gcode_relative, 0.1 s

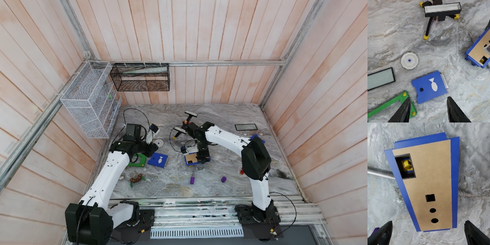R 295 -48 69, 1 -3 -100, 100 4 1, 91. L 299 213 177, 49 -35 -79, -58 -81 0, 47. Camera -117 59 880, 63 -1 -78, -2 -100 0

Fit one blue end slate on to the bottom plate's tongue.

T1 G91 G1 X2.1 Y-8.6 Z-0.8 A-0.2 B-1.0 C-3.8 S92.2
T2 G91 G1 X0.0 Y0.0 Z0.0 A0.0 B0.0 C0.0 S46.7
